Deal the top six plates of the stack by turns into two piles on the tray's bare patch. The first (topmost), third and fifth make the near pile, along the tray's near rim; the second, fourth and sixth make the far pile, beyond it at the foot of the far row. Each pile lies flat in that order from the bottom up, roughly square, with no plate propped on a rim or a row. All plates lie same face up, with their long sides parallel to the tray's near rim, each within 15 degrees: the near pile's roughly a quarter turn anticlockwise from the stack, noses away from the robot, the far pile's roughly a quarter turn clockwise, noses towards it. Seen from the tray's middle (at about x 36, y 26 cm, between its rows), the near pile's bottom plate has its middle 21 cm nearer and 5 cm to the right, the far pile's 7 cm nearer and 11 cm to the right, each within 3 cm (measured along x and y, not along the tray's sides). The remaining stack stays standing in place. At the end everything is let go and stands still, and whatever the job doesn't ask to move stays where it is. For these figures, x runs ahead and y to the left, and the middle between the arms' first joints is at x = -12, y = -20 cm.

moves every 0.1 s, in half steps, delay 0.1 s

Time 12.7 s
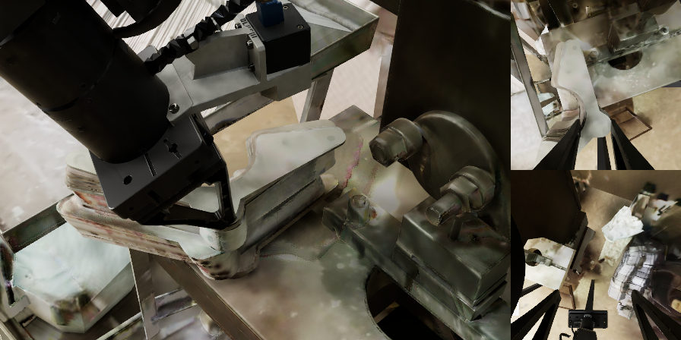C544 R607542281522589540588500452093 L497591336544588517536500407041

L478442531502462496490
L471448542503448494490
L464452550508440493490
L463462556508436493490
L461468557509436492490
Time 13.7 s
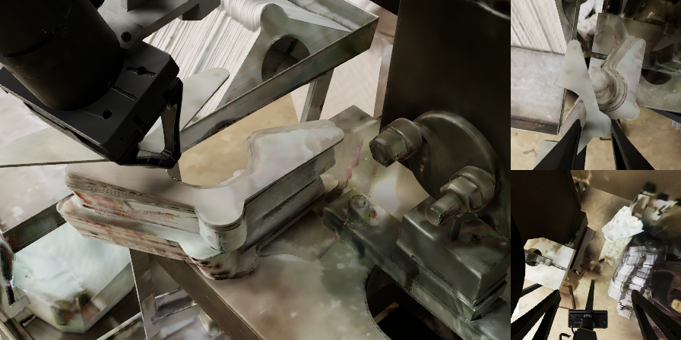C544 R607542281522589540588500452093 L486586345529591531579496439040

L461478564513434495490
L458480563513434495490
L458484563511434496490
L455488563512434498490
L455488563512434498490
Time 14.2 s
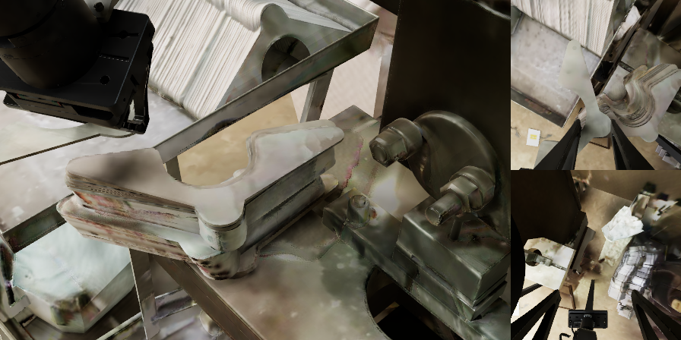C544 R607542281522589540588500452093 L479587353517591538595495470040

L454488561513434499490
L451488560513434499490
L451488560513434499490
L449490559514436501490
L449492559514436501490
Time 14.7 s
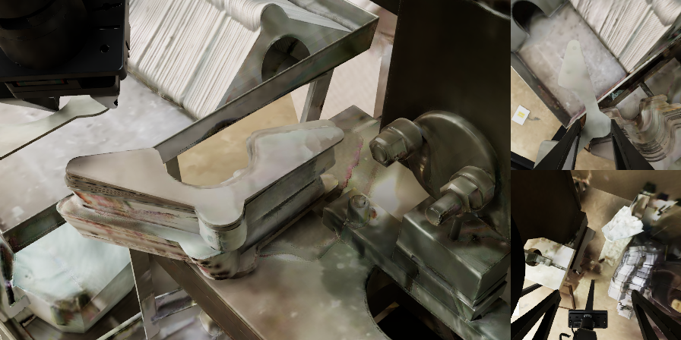C544 R607542281522589540588500452093 L471589360502592539600495505040

L448494558513436502490
L445494557513436502490
L445494557514436504490
L443498553512436505490
L443500553513438506490
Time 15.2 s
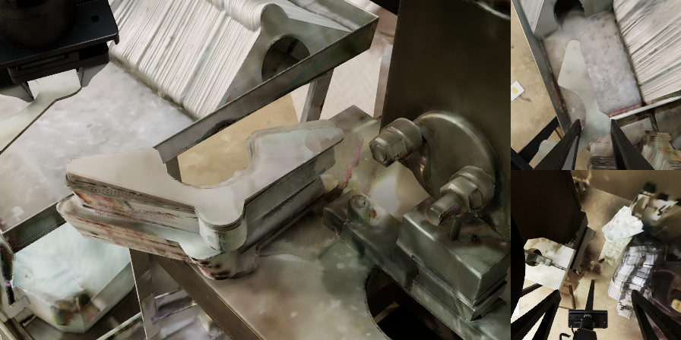C544 R607542281522589540588500452093 L464592369489593536592496539040

L440506553513438506490
L439510551511438507490
L441524550511442507490
L446530547512450509490
L456526539514460508490
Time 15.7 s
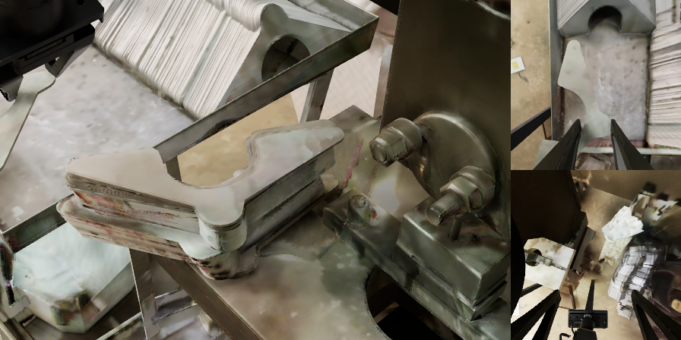C544 R607542281522589540588500452093 L456598376477593528573497568040

L466522533516470507490
L473518529516478507490
L474520524515484510490
L472522516511486512490
L470516512510488513490
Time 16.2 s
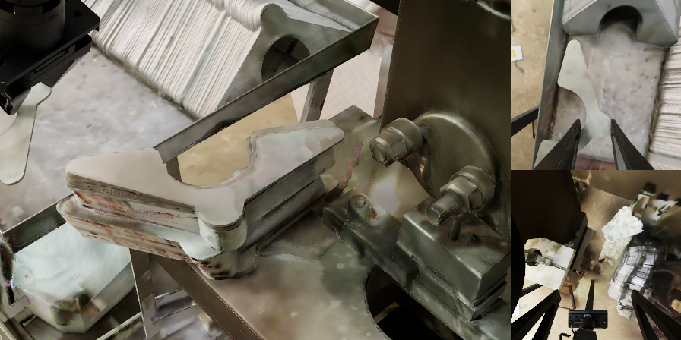C544 R607542281522589540588500452093 L453604380475593526564496577040

L472510511510490510490
L472510511511490512490
L473512509510492513490
L474514510510492513490
L474512510509492511490
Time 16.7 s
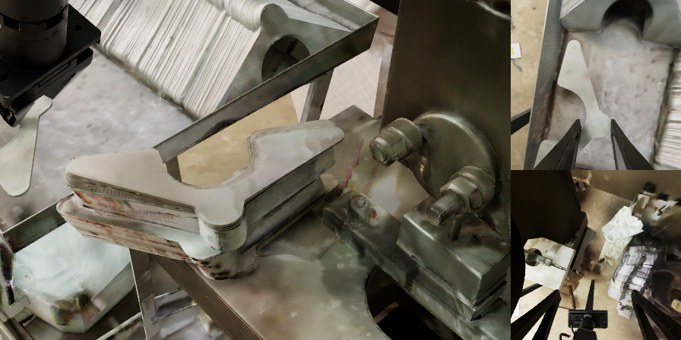C544 R607542281522589540588500452093 L453608381474593526562495578040

L474506508509492511490
L474500508509492511490
L473498506509492511490
L473498506507492512490
L473498506507492512490
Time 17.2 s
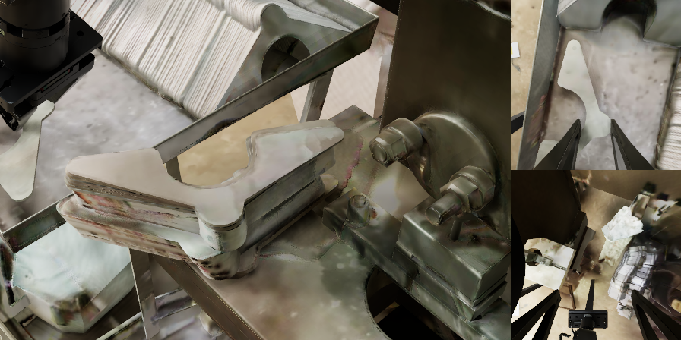C544 R607542281522589540588500452093 L453609381475593526562495579040

L473498506507494512490
L475498505507494512490
L475496505507494512490
L475496505507494512490
L475498505507494512490
L475496505507494512490
L475496505507494512490
L475498505507494512490
L475496505507494512490
L475496505507494512490
L475496505507494512490
L475498505507494512490
L475496505507494512490
L477498504507494512490
L477498504506494510490
L479498503506494510490
L479498503506494510490
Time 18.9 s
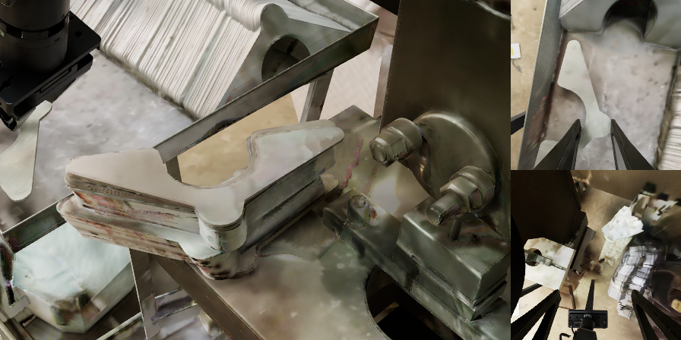C544 R607542281522589540588500452093 L452609381473593527561495579040

L479498503506496510490
L479498503506496510490
L479498503506496510490
L481496504506496510490
L481496504506496510490
L481496504506496510490
L481496504505496509490
L481496504505496509490
L483498503505496509490
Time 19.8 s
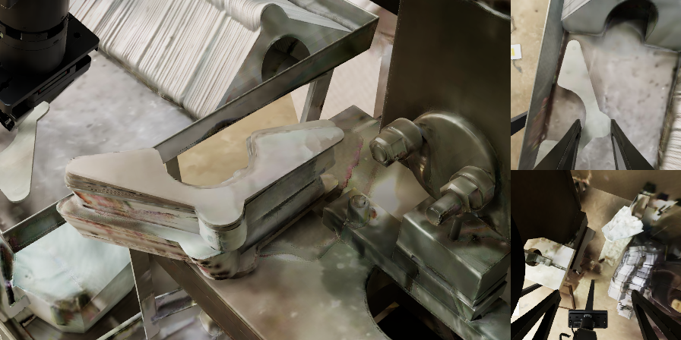C544 R607542281522589540588500452093 L452609381472592527561495579040

L485498502504496507490
L485498502504496507490
L488498502504496507490
L488498502504496507490
L488498502503498505490
L488498502503498505490
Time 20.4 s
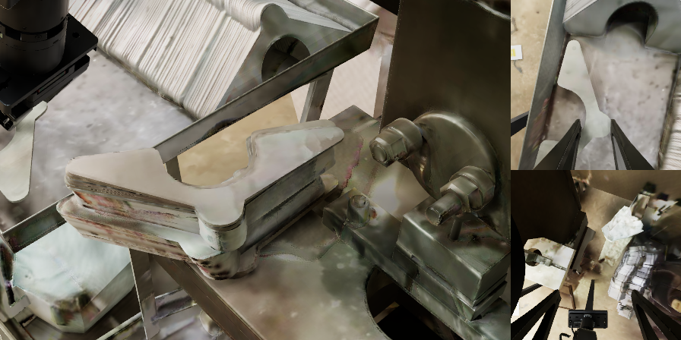C544 R607542281522589540588500452093 L451609382471592527560495580040

L488498502503498505490
L488498502503498505490
L488498502503498505490
L488498502503498505490
L489498502503498505490
L492498502
L497498502
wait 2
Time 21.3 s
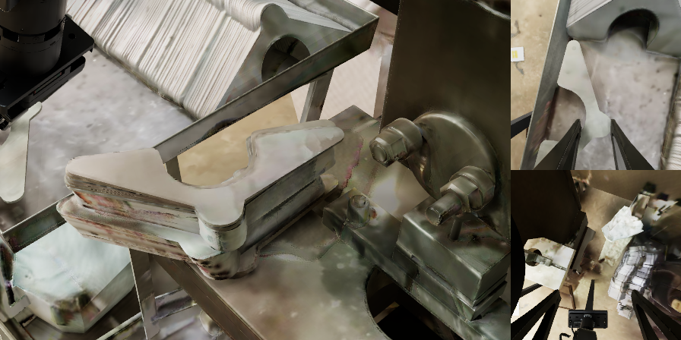C544 R607542281522589540588500452093 L450609382469591528560496580040

hold
L498508501
L498518501
L500526500
L501530502
L502528503
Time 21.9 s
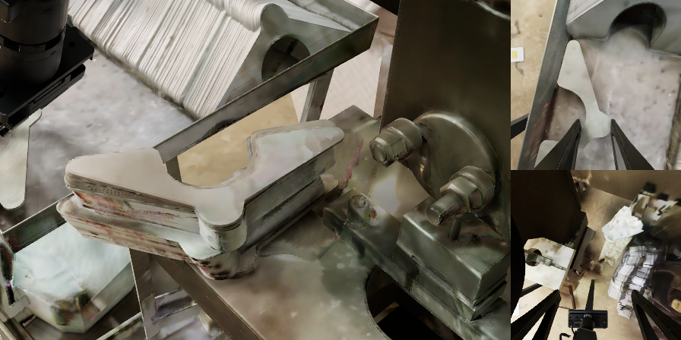C544 R607542281522589540588500452093 L449612381469591528560496580040

L503524505
L503516505
L502508503
L502504503500498500514
L501502502500498500507
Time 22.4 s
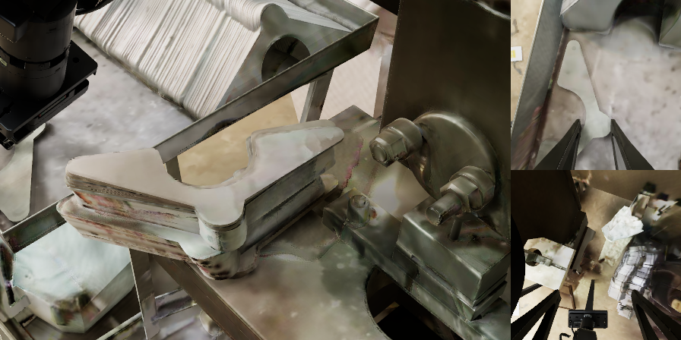C544 R607542281522589540588500452093 L450615382469591528560496580041

hold
hold
hold
hold
hold
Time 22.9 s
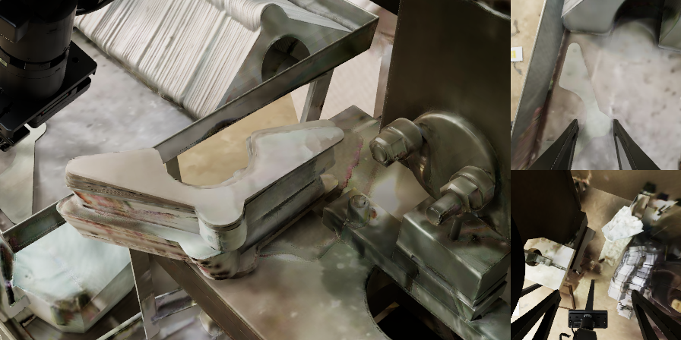C544 R607542281522589540588500452093 L449615382468590528559496580047

L504474500499502498500
L508448498499506498500
L516418488502520499510
L526394481503532498510
L531394470502544499506
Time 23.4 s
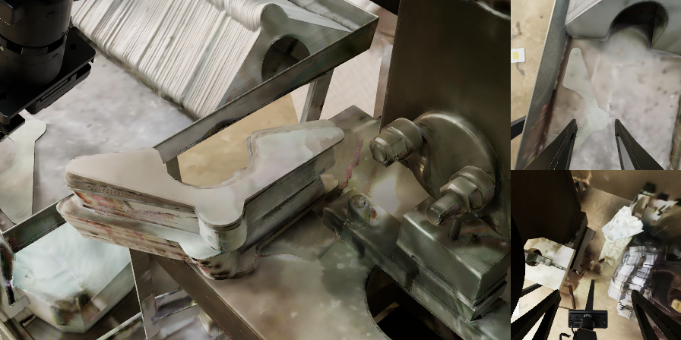C544 R607542281522589540588500452093 L450607381469590530562495578056

L537406465500554500500
L537430460498558504500
L538442458497560502500
L540452457497560502500
L538460453497560502500
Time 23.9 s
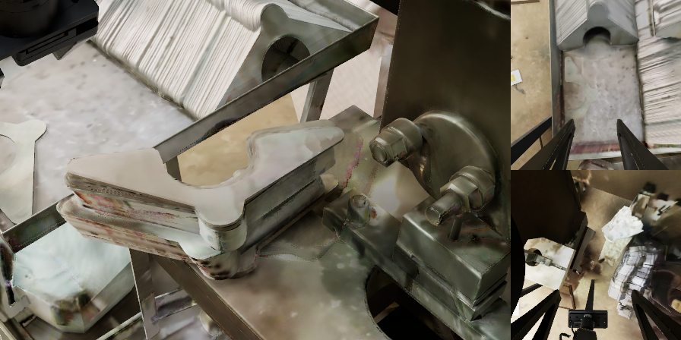C544 R607542281522589540588500452093 L456593377478589541581493558057

L538468453497562502500
L538470453497562502500
L540472457498562501500
L541474456498562501500
L541478456498562501500
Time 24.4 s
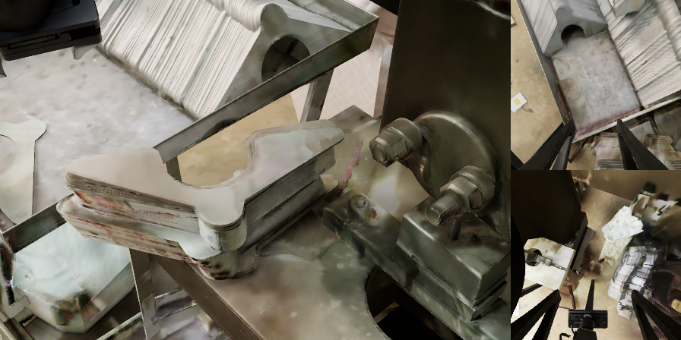C544 R607542281522589540588500452093 L462586370491588546596496528057

L541480456500562500500
L541482456500564500500
L543482455501564497500
L544482456501564497500
L546484455501564497500
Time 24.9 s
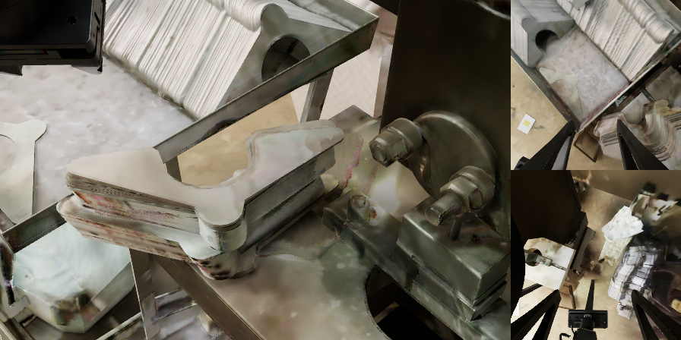C544 R607542281522589540588500452093 L469582362506588547600498491057

L546486455501564497500
L547488453502564496500
L547488453502564496500
L548486452504564495500
L553486451504564495500
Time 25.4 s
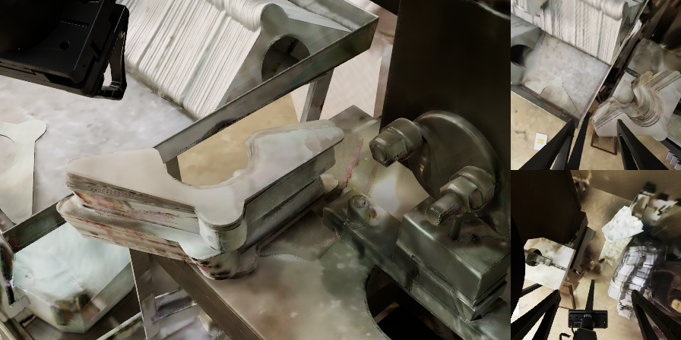C544 R607542281522589540588500452093 L475581355520588542591500458057

L553488447503566494500
L553490444503564494500
L554490441503564494500
L562494435503564494500
L562500432502560492500
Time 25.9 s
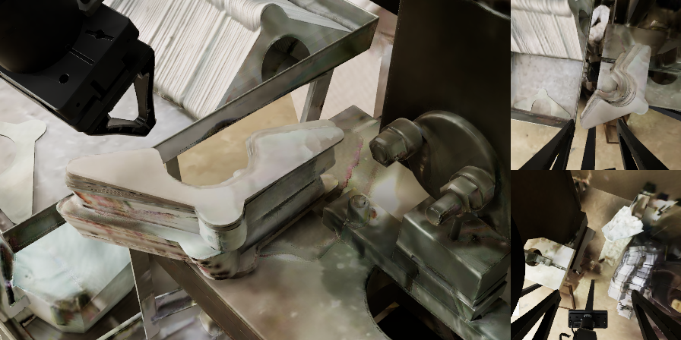C544 R607542281522589540588500452093 L482581347530589535573502432057

L552500445502546492500
L548506459503536489500
L547506469503530489500
L548510470503528489500
L545510474501524490500
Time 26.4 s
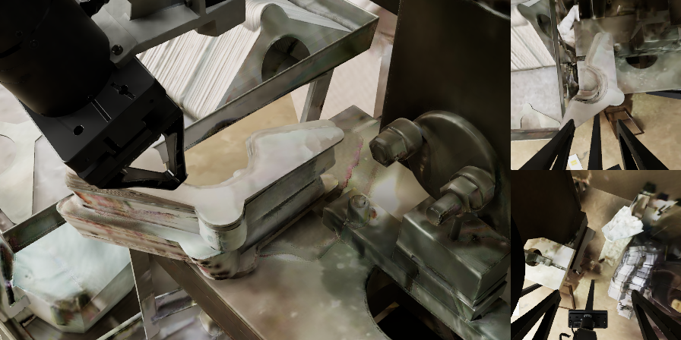C544 R607542281522589540588500452093 L488583338536589527556503417057

L537504481500518488500
L532502488500514488500
L532502491500514488500
L532506491500514488500
L531510489500514488500
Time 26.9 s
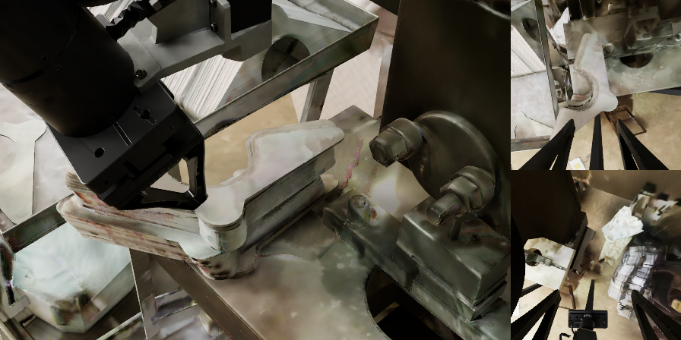C544 R607542281522589540588500452093 L491586337538589526551503414057

L532508488500512488500
L532504488500512488500
L529498490500512488500
L525494491500510488500
L522494490498510489500
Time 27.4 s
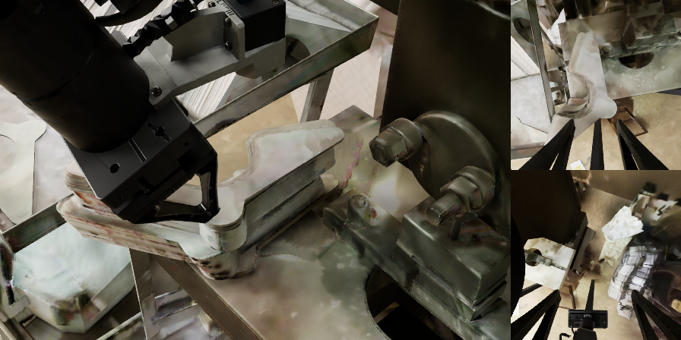C544 R607542281522589540588500452093 L493589337539589525550503413057

L519494489499510491500
L519494489499510491500
L519494489499510491500
L519494489499510491500
L519492489499510491500
L519492489499508491500
L519492489499508491500
L519492489499508491500
L517492490498508489500
L517492490498508489500
L516492491499508491500
L514494492499508491500
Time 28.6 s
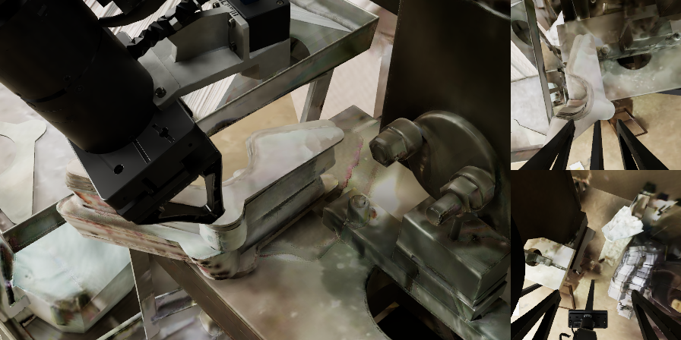C544 R607542281522589540588500452093 L494589337540588525549502413057

L513494490500508493500
L511494491500506493500
L511494491500506493500
L512494493500506493500
L510494494500506493500
L510494494500506493500
L510494494500506493500
L510494494500506493500
L510494494500506493500
L510492494499506494500
L509492495499504494500
L505492497
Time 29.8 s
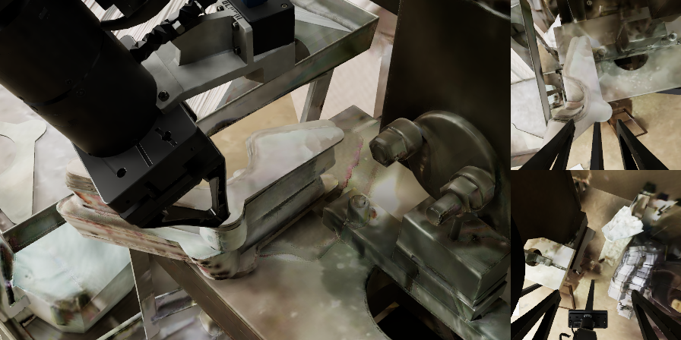C544 R607542281522589540588500452093 L495589336542588523547501412057

L503492498
L502494499
L502494499
L502494499
L506498499502498499500
L512502500502496499500
L514508501502494499500
L516512504501490497500
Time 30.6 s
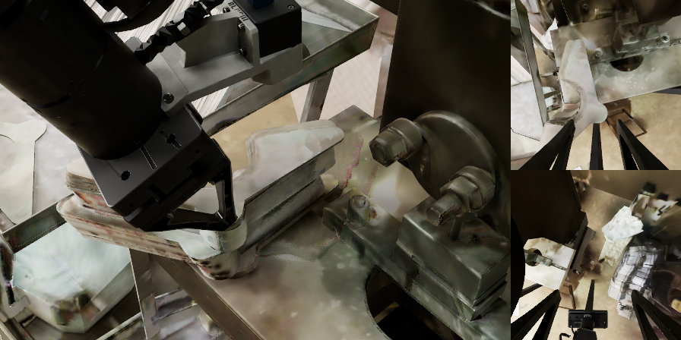C544 R607542281522589540588500452093 L497588335544587522545500411057

L510512506500490500500
L508514509500492500500
L506514510501492502500
L506514510501494502500
L505516509501494502500
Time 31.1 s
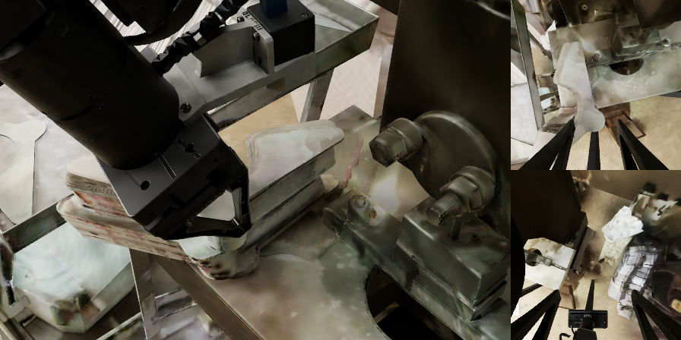C544 R607542281522589540588500452093 L499591335544587523547500412057

L505516509
L503512510
L502508508
L501506506
L499506505
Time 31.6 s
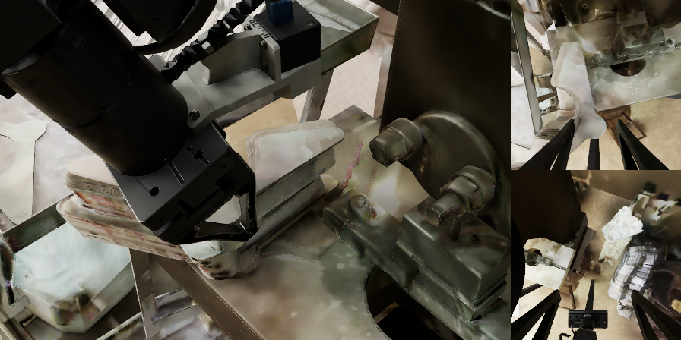C544 R607542281522589540588500452093 L500592335544587523547500412057

L499506505
L499506505
L499506505
L499506505
L499506505
L499506505
L498504504
L497504502
L498502501
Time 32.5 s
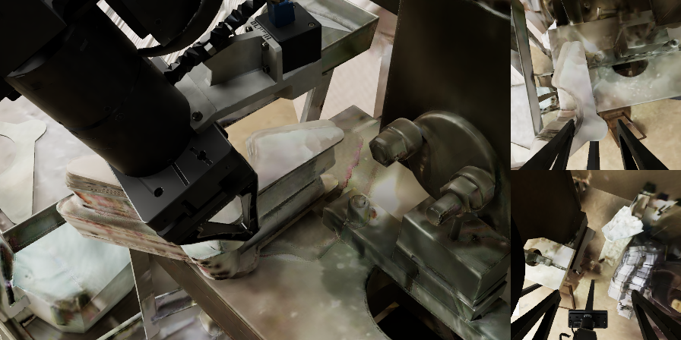C544 R607542281522589540588500452093 L500592336543587524549500413057

hold
L498502501500498500492
L498500501500500500492
L500500500500500500484
L499502498498500501484
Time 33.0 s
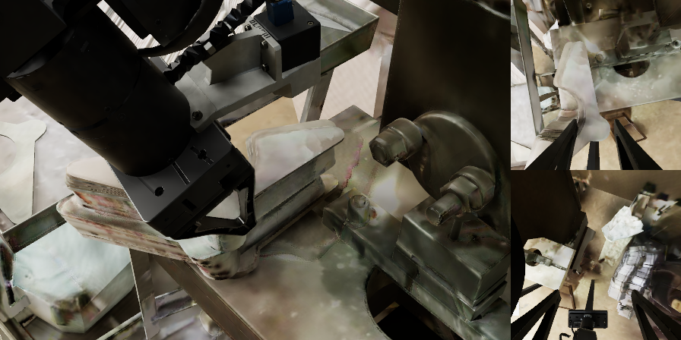C544 R607542281522589540588500452093 L500592337542587526550501413044

L500502496498500501484
L500502496498502501484
L500502496497502499492
L500502496497502499492
L500502496497502499492
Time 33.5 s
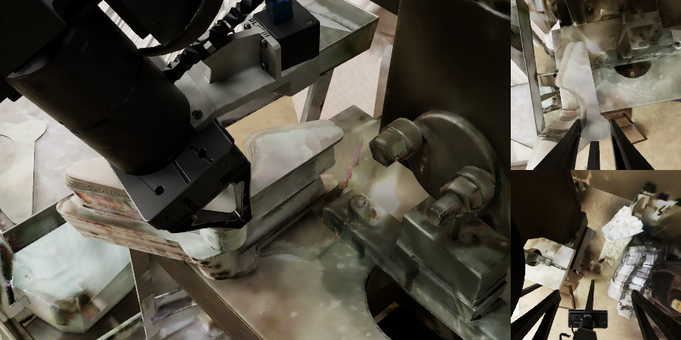C544 R607542281522589540588500452093 L500592337542587526550501413040

L500502496
L498502497
L500502496
L500502496
L500502496
L500502496
L498502497
hold
L498502497
L500502496
L500502496
L500502496
L498502497
hold
L500502496
L500502496
L500502496
L500502496
L500502496
L500502496
L500502496
L500502496
L500502496
L500502496
L496482498
L496464500498504501490
L481446520498516501490
L469430543502526499490
L458436568506536494490
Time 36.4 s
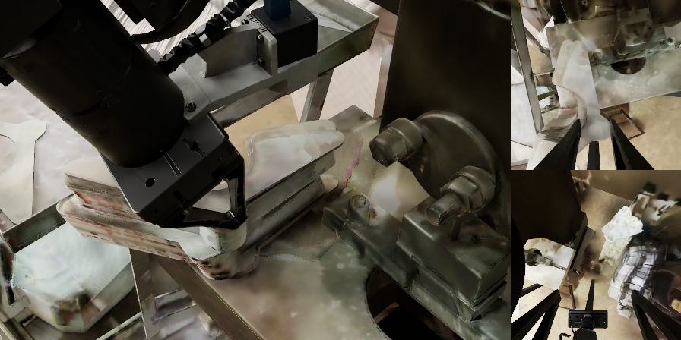C544 R607542281522589540588500452093 L498591337543588520546498411040

L456446572509548492490
L471460549509546495490
L474468547509550495490
L474476552509554495490
L474480552509546495490
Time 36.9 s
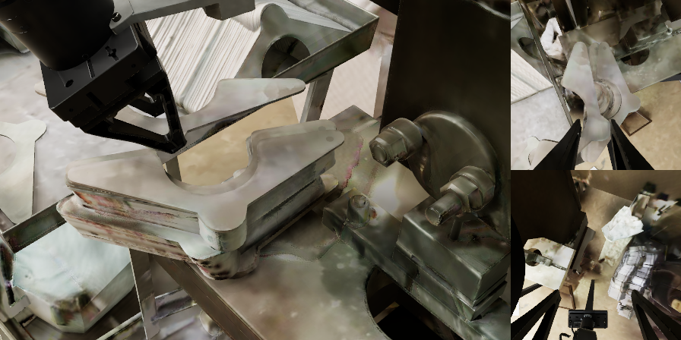C544 R607542281522589540588500452093 L488586350549587508526495403040

L470480556509548495490
L467480556508554493490
L472480551508548493490
L464484553508548493490
L461486548506552494490
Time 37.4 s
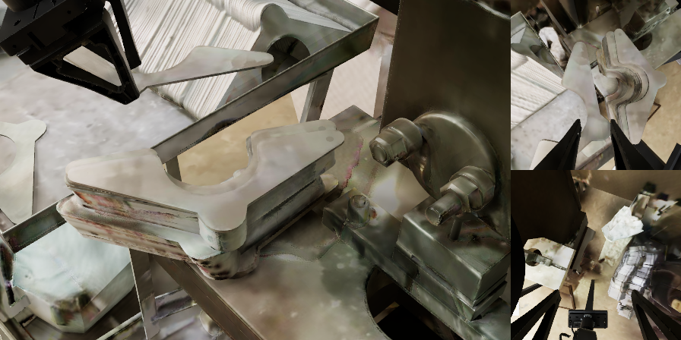C544 R607542281522589540588500452093 L480586362551586499505496400040

L468486544506546494490
L459494549504546495490
L457500545501548495490
L459500542500544496490
L457514541500542496490
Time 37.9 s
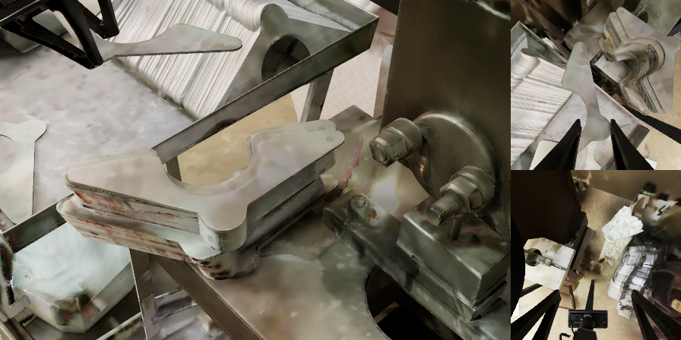C544 R607542281522589540588500452093 L473588375552585489480499402040

L458522531498542497490
L463524528498538497490
L466538522496532498490
L472542511496526500490
L479538507496520500490
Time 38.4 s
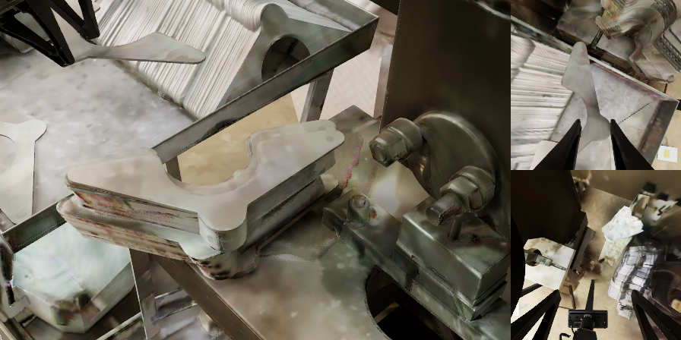C544 R607542281522589540588500452093 L466596384551583479461501408040

L481534504497514502490
L482528505498510504490
L485524506499508503490
L484524504498506504490
L485518502498504504490
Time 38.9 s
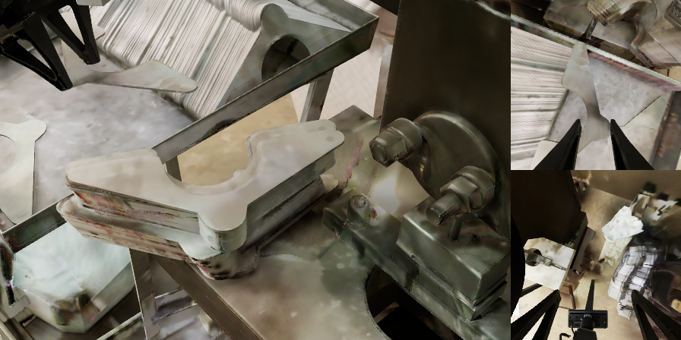C544 R607542281522589540588500452093 L464603386551582475454501411040

L486516499496504505490
L488516495496504505490
L489520493494502506490
L489524493494502506490
L488522491492502507490
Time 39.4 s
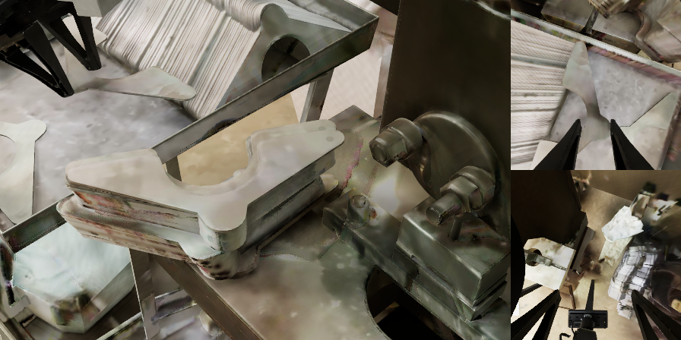C544 R607542281522589540588500452093 L464606387551583476453503412040

L487516494492502507490
L488512491492502507490
L488506491492502507490
L488504491494502506490
L487504489492502507490
